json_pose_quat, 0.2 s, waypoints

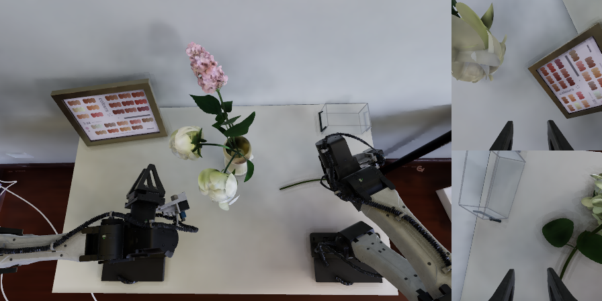R 228 -272 115, 50 -18 -85, -84 -35 -43, 35. L 174 220 226, 99 -1 -11, -8 60 -80, 35. Camera -4 -2 910, 32 4 -95, 0 -100 -4
{"right": {"position": [0.228, -0.272, 0.115], "rotation": [0.080, -0.776, 0.566, -0.266], "gripper": 0.035}, "left": {"position": [0.174, 0.220, 0.226], "rotation": [0.594, -0.332, 0.667, -0.302], "gripper": 0.035}}

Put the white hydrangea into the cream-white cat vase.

{"right": {"position": [0.206, -0.285, 0.103], "rotation": [0.030, -0.741, 0.646, -0.182], "gripper": 0.036}, "left": {"position": [0.174, 0.221, 0.226], "rotation": [0.595, -0.333, 0.667, -0.302], "gripper": 0.036}}
